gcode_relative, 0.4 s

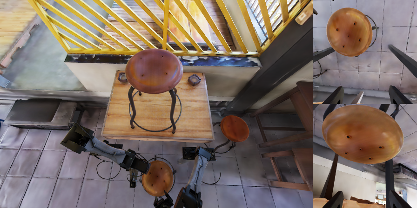R -261 -71 -145, 53 24 -81, -57 81 -13, 66. L -99 82 21, -15 -9 -98, -1 100 -9, 66. Camera -119 -40 942, 46 3 -89, 4 -100 -1

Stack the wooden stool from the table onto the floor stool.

T1 G91 G1 X38.4 Y9.0 Z51.9 A1.3 B-3.6 C-1.6 S66.0
T2 G91 G1 X50.6 Y10.1 Z59.4 A-2.9 B3.0 C14.3 S66.1
